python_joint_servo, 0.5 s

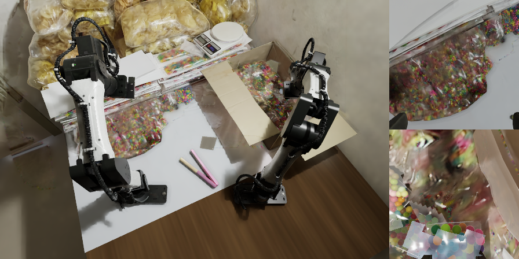R joints -24 105 86 -51 -8 -22, 395 -381 126, 36 -2 -93, -1 -100 1, 33. L joints 12 77 98 -84 5 12, 274 276 306, 46 0 -89, 0 -100 -1, 94. Camera -198 8 896, 48 2 -88, 1 -100 -1
right.servo_j([-0.415, 1.838, 1.497, -0.883, -0.133, -0.389])
right.gripper.move(0.033)
left.servo_j([0.216, 1.343, 1.707, -1.468, 0.092, 0.202])
left.gripper.move(0.094)

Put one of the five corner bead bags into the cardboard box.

right.servo_j([-0.422, 1.869, 1.401, -0.715, -0.154, -0.391])
right.gripper.move(0.028)
